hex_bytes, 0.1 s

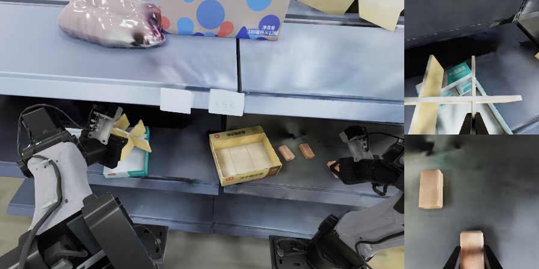R 411 549 335, -11 81 58, 99 2 16, 25. L -200 466 358, 35 58 74, 91 -2 -42, 5. Camera 574, 2 77 64, 100 -2 0

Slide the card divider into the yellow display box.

7FC7FC808800800800C4A800800800800800800FF0
